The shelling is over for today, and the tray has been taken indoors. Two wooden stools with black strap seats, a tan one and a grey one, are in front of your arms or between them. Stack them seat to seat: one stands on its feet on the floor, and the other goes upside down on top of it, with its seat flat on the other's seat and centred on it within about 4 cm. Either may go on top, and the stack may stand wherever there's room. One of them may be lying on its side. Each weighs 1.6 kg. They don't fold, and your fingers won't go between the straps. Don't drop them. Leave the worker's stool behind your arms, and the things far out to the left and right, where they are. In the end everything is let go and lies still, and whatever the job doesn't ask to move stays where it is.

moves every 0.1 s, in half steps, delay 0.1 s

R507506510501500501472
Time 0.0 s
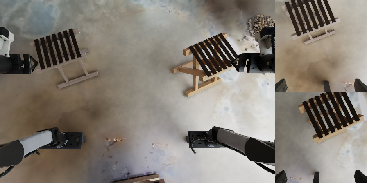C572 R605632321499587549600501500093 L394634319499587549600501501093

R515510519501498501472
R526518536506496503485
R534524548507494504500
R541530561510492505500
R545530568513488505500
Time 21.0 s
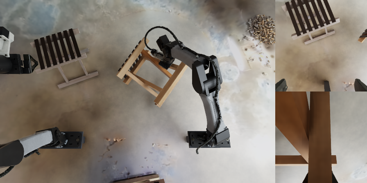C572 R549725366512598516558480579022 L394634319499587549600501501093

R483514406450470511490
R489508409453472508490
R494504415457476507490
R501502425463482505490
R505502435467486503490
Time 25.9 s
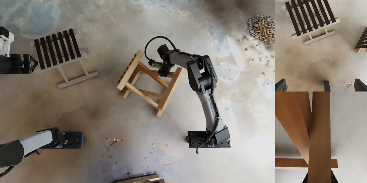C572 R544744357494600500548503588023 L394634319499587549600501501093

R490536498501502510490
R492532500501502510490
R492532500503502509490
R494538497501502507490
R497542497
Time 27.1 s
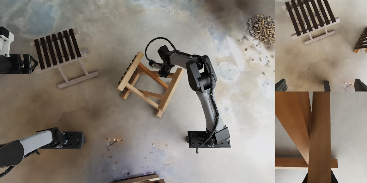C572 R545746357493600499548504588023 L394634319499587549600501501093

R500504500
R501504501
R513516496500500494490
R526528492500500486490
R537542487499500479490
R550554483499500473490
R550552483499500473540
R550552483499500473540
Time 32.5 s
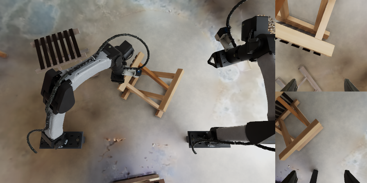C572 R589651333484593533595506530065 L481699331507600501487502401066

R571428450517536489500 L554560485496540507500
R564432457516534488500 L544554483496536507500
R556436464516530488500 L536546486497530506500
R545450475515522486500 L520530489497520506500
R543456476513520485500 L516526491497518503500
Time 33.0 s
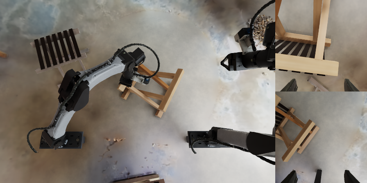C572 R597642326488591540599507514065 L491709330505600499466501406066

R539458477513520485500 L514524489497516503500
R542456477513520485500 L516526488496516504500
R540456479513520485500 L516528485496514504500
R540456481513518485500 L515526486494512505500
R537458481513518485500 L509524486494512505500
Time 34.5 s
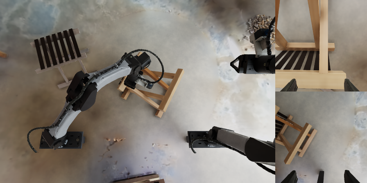C572 R601634320492588548600507504065 L496715329504600499454501411066

R524496499502508487500 L497502491
R518504502497506491500 L499498493
R513504502500504494500
R506502503
hold
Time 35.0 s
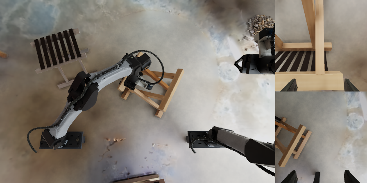C572 R604632320499587549600501500065 L496716328501600497453498412066

hold
R497504500
R497504500
R496504498
hold
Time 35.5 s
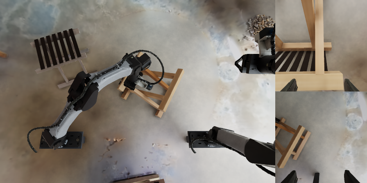C572 R605633320500587550600501500065 L496716328501600497453498412066

hold
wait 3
L508520500
L513540499501500499500
L518560499
L521576496503500497500
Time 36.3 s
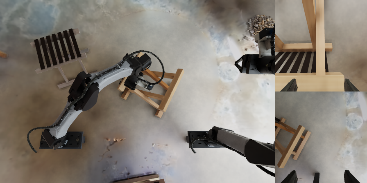C572 R605633320499587549600501500065 L497718328502600497452499412066

L513586496
L507590496
L503590500
L503592500
L501586499
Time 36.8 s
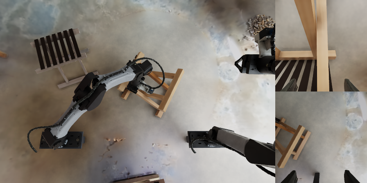C572 R605633320499587549600501500065 L499731327503600498451500413066

L500578497
L500566497
L499548496
L497542497
L496538496
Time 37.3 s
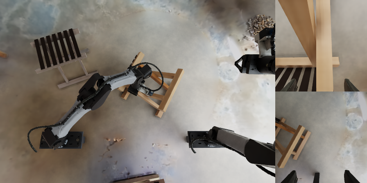C572 R605633320499587549600501500065 L500742328504600498451500413066

L496538496
L495540494
L493538493
L495536494
L496534496
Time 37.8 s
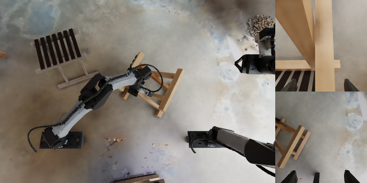C572 R605633320499587549600501500065 L500746328504600499451500413066

L496530496
L495524494
L496518496
L497514497
L497514497
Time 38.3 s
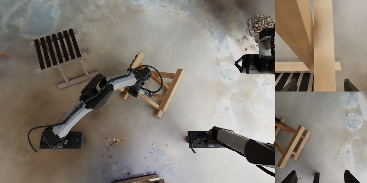C572 R605633320499587549600501500065 L500749327504600498452500413066

L497514497
L496512496
L496510496
L497506497
L494504497
L493504496
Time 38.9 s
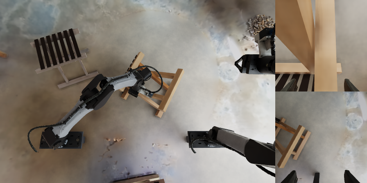C572 R605633320499587549600501500065 L500750327504600499452501412066

L494504497
L496502498
hold
hold
L500500500500500500460
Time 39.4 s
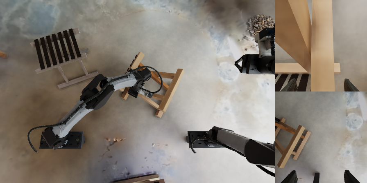C572 R605633320499587549600501500065 L500750327503600498453500412066

L500500500500500500460
L500500500500500500460
L500498503501500501474
L503498506503500500479
L503498506503500500479
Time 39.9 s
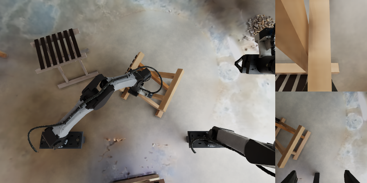C572 R605633320499587549600501500065 L499751326503600497453499412022

L503498506503500500479
L505488509
L510480510503500497490
L512462513506500495490
L516444517506500495490
L515424516506500495490
L515404516506500495490
L515382516506500495490
L514362515506500495490
L514364515506500495490
L514366515506500495490
L515370516507500493490
L518372519509502492490
L518374519509502492490
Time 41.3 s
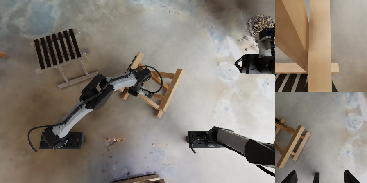C572 R605633320499587549600501500065 L499749325501600496454497411022

L519378520510502490490
L526388528513502488490
L536404535515502483490
L545420542519502479490
L552432544519502477490
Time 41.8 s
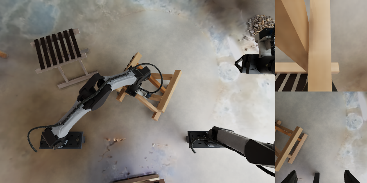C572 R605633320499587549600501500065 L494741322493599490454488412022

L558442547521502475490
L559450546521500472490
L558458544519500474490
L555468541518498475490
L548482534515498478490
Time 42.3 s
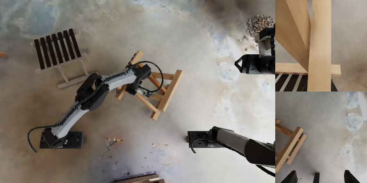C572 R605633320499587549600501500065 L495736323495600493452491412023

L542492530510498482490
L530498521509498486490
L522500515505498490490
L515504508502498493490
L510504505
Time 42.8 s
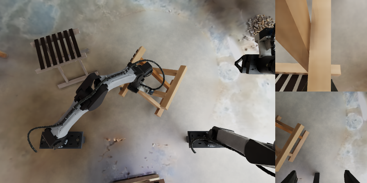C572 R605633320499587549600501500065 L499733327502600498452499412023

L507506502
L506506503
L503506503
L503508503
L500508500
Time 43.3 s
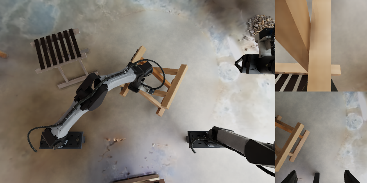C572 R605633320500587549600501500065 L500733327503600498453500412023

L499510499
L499510499
L497510497
L497510497
L497496497
L497484497
L495466510503496497490
L492450521509492495490
L490430539517484486490
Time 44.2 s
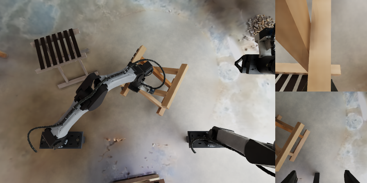C572 R605633320500587549600501500065 L501733328504600499453501412023

L488410555525476480490
L485394575533470474490
L489386593539466469490
L493386603545464466490
L495390606548464466490
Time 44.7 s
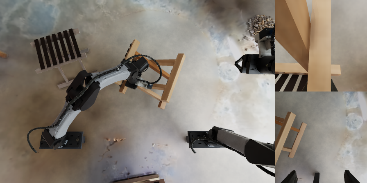C572 R605633320500587549600501500065 L497724333511599507465510407023

L493394603551464466490
L493396600551466466490
L491392599552466465490
L494386602555466462490
L494374610559464461490
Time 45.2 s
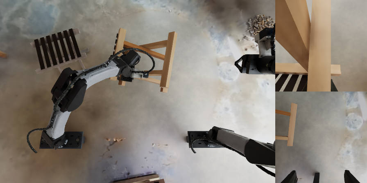C572 R605633320500587549600501500065 L492714343521595523485526405023

L504382603558470465490
L515392595555478471490
L514380602560476468490
L505368608565472464490
L504374598560476468490
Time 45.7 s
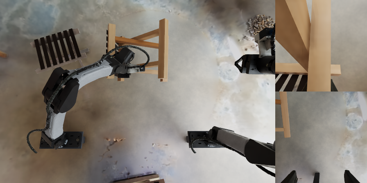C572 R605633320500587549600501500065 L489709348524591533500534406023

L508380594556480472490
L514386594556482475490
L507372603562476469490
L508376596562478472490
L510378592560480474490
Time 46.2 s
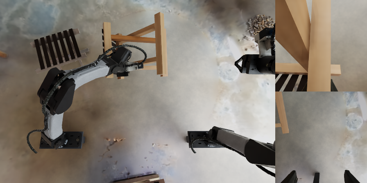C572 R605633320500587549600501500065 L487706350526589538507538408023

L514378591557482476490
L516382590557484476490
L517384585556486478490
L504362601563478471490
L505366599563478471490
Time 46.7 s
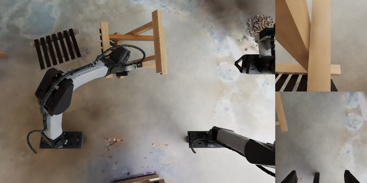C572 R605633320500587549600501500065 L486705351527587541510539409023

L510374598562480472490
L504370609565474467490
L508388596558476471490
L497382596559472466490
L487372600563468462490
